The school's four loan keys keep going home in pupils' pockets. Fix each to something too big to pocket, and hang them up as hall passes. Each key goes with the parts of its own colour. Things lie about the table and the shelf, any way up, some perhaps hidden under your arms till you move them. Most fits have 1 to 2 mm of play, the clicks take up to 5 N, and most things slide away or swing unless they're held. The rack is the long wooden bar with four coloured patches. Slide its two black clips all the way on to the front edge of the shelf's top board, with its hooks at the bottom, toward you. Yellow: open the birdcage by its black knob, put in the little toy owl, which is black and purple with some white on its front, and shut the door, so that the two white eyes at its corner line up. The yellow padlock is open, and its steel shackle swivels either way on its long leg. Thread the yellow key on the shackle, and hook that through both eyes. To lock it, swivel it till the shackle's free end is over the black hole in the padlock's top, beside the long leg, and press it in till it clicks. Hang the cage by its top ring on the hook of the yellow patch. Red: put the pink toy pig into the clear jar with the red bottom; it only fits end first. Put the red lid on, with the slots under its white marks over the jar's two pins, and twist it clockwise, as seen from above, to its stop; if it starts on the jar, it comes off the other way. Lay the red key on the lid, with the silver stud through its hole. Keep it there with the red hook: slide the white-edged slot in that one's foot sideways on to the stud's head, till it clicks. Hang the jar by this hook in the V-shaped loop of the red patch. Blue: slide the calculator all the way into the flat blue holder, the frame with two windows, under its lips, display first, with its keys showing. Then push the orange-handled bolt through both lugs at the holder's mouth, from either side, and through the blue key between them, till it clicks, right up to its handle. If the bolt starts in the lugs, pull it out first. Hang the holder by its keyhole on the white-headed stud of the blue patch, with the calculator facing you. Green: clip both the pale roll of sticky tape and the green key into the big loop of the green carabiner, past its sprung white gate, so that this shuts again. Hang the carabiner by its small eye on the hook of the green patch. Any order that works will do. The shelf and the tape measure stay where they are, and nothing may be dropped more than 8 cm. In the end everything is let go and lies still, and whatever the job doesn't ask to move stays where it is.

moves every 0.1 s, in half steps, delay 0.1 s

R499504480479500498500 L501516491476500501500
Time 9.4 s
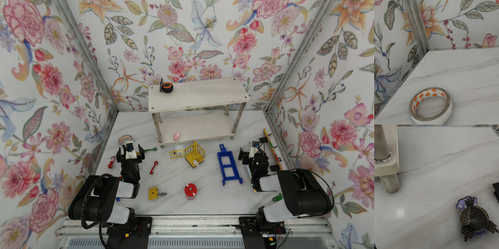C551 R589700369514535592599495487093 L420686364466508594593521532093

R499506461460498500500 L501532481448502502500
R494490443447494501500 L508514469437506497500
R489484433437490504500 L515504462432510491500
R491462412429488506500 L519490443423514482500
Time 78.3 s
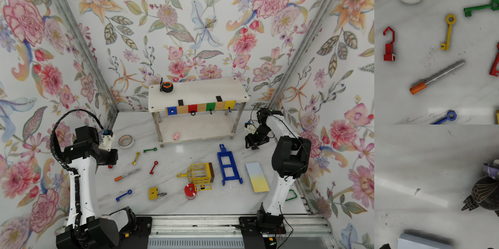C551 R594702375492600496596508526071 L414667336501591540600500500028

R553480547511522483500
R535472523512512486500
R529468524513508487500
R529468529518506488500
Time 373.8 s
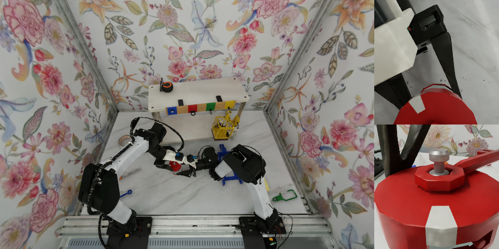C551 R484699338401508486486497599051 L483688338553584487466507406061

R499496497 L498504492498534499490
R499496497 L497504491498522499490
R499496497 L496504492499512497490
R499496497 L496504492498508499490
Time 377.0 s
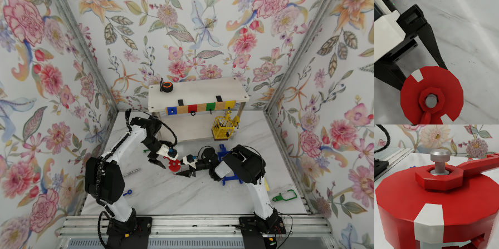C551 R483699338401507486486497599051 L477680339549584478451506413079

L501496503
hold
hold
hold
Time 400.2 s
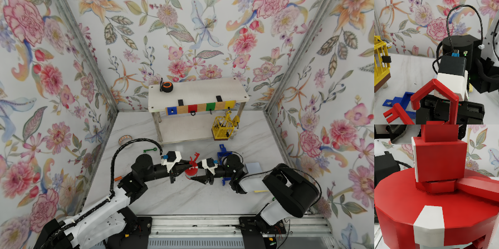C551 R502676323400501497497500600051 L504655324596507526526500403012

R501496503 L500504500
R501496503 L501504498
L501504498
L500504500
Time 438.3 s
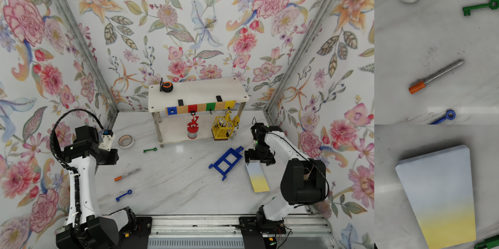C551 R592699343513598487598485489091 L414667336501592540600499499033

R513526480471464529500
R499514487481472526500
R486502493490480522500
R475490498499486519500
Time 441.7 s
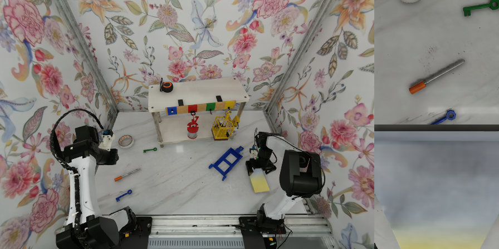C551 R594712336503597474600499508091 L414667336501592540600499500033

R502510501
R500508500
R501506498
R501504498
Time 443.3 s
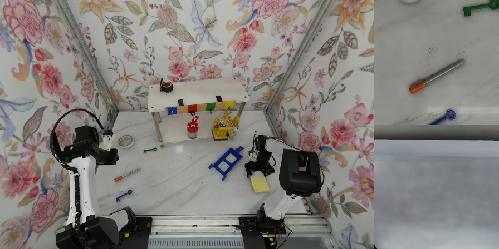C551 R594718335503597475600499508091 L414667336501592540600499500033

hold
hold
hold
R500500500500500500460
R500500500500500500460
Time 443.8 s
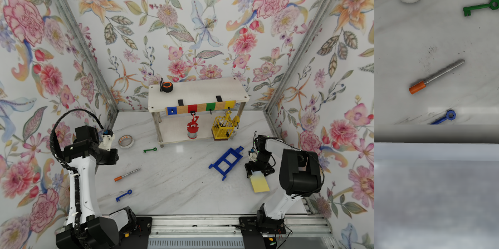C551 R594718335503597475600499508086 L414667336501592540600499500033

R500500500500500500460
R500500500500500500460
R500500500500500500460
hold
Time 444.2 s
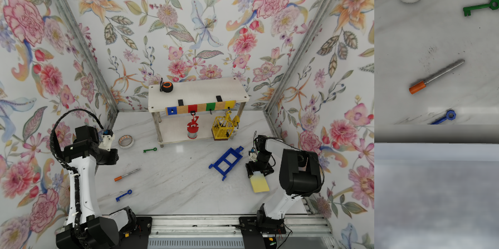C551 R594718335503597475600499508081 L414667336501592540600499500033

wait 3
R494478501501500503490 L552500484478480471540
R489454502500498507490 L601498467457458442540
R463434505518492512490 L635492467447452429540
R438418510538484515490 L641490464442452425520
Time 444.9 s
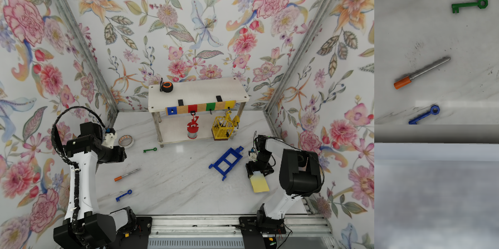C551 R593717335501597475600501508081 L422666336510594533599487507077

R409414492556476518490 L639486465441454427510
R384422476562468519490 L638482469442456428500
R375432475566466520490 L638480474442456428500
R376436487572468521490 L638476476441456427500
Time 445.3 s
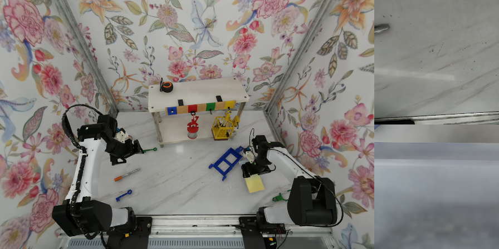C551 R580704331496600500597504525081 L441664335536592515587461530092

R372428504580468524490 L630476478443460431500
R368420518587468529490 L625478478442466435500
R353406530591462536490 L608482478448472444500
R342396539595460541490 L595488477452474449500
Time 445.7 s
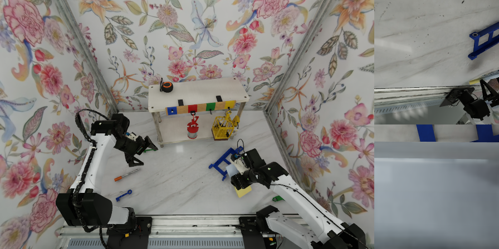C551 R559696324481593531586501551081 L460661335560580504567447552092

R330386546599458549490 L583496476453476455500
R323372550601456557490 L579496475456480458500
R329362559602458563490 L576492472457482460500
R330346565606458568490 L577490467460484459500
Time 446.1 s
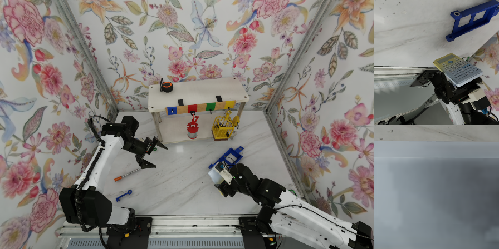C551 R535690322453572551566490575081 L472662333574567497552446567092

R343364566599462564490 L553488470468486469500
R354386561592464556490 L533486476477490477500
R371400554582466550490 L514486486484494485500
R381404546576466548490 L509494482486498488500
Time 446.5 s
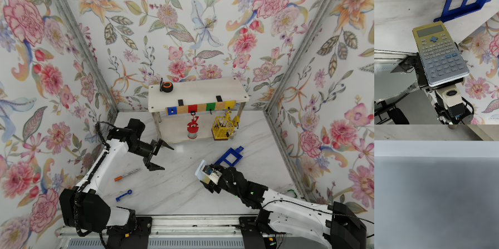C551 R518690328436551557552474582081 L479661332581558495542447574092

R386394542572466550490 L506496480485498490500
R393392542568468550490 L507498478486500493500
R400390542563470549490 L503498481487500494500
R404386544563472549490 L503498485491500496500
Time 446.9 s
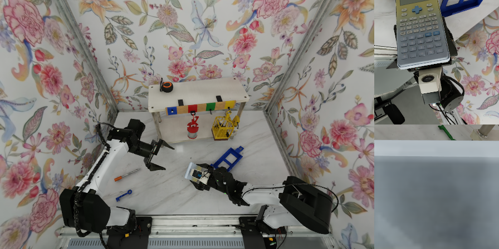C551 R505696332424539552538461584081 L480661331583556494540448576092

R424380536551480546490 L501500488494500498500
R447380522542488542490 L501500491
R469384511532494538490
R475390512527498535490
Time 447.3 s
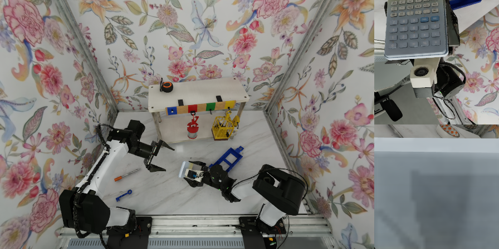C551 R497695336417527549533453582081 L480660330584554493539450577092

R478400512524498533490
R480406513523498530490
R482410512520500528490
R487424508518500524490
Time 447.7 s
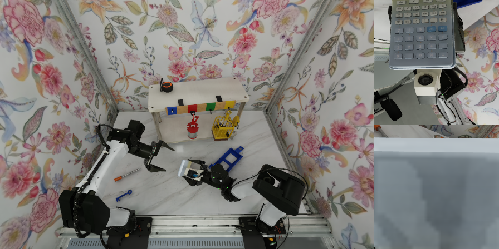C551 R495690336415520549535451580081 L480660329584554493539450578092

R493442503514500519490
R498456503510500514490
R499468502507500512490
R500480500503500507490
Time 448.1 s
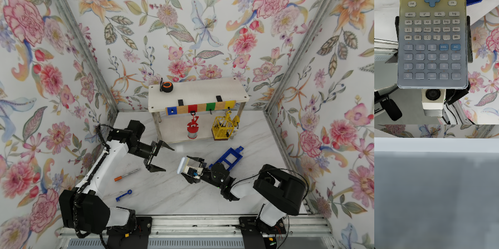C551 R494684337414512550538450577081 L480660329584554493539450578092

R500492500
hold
hold
R500506500
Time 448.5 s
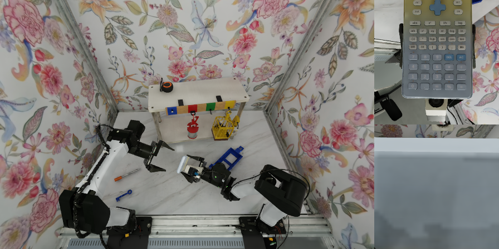C551 R494681337414508550539449577081 L480660329584554493539450578092

R500506500
R500506500
R500506500
R500504500
R500504500
R500504500
R500504500
R500504500
R500506500
R500504500 L514510504503498499500
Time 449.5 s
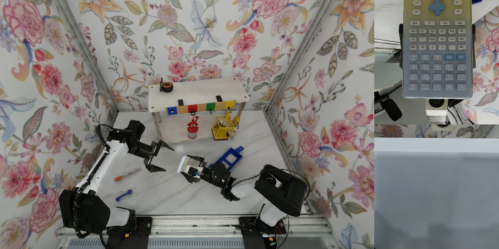C551 R494681337414508550539450577081 L480660329584554493539450578092

L527516506
L534522506
L526514508
L519512508
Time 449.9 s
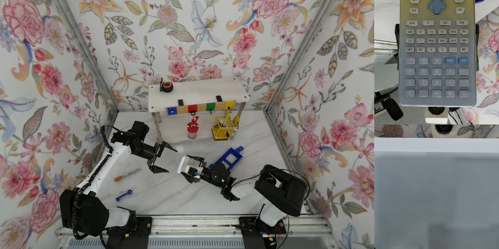C551 R494682337414509550539450577081 L484662329584554492540451578092

L517512504
L516514498
L517512497501498498500
L516512498
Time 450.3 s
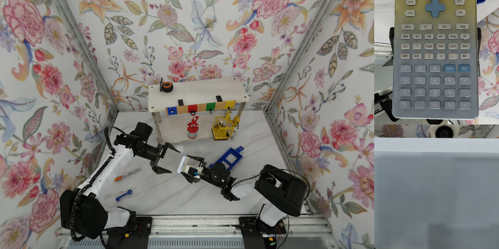C551 R494682337414509550539450577081 L487664329584554493539451578092

L516512498501500498500
L514512497
L510508499
L506506502
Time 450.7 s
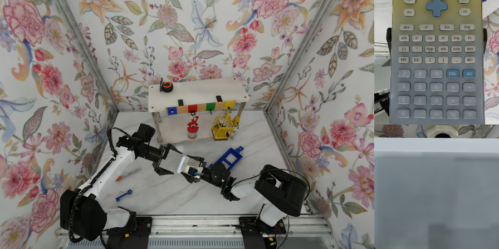C551 R494682337414509550539450577081 L489666328584554492539451578092

hold
hold
hold
L507504500
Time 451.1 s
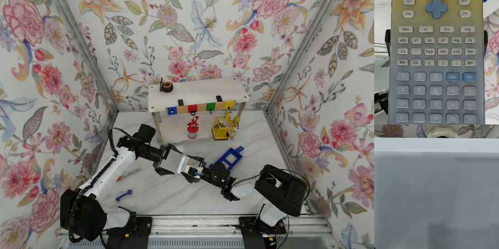C551 R494682337414509550539450577081 L489666328584554492539451578092

L512508501
L513508502
L513508502
L513510502
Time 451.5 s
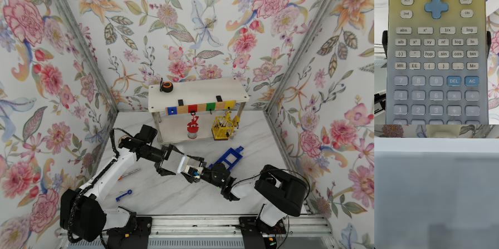C551 R494682337414509550539450577081 L491667328584554492539451578092

L513510499
L509506501
L505500503
L501498506
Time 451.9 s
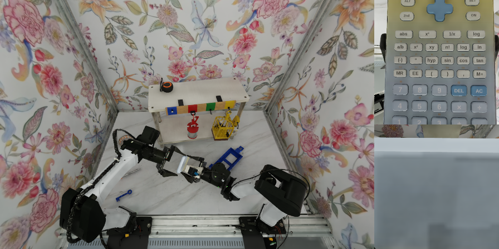C551 R494682337414509550539450577081 L493669328584554492539451578092

hold
hold
L499500502501500498460
L499500502501500498460
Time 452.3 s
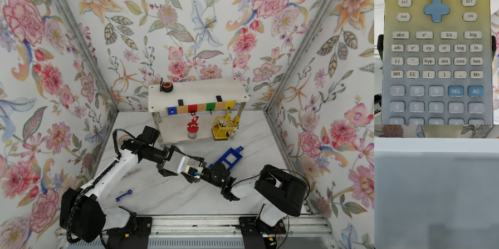C551 R494682337414509550539450577081 L493668328584554492539451578086

L500500500501500498460
L500500500501500498460
L500500500501500498460
hold
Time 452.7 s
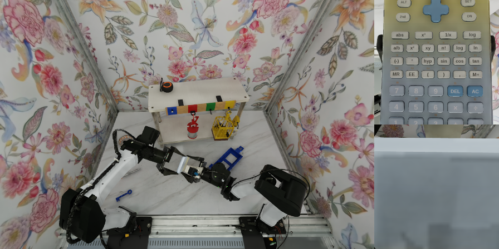C551 R494682337414509550539450577081 L493668328584554493538450578080

hold
hold
hold
R500500500500500500514
R500500500500500500512
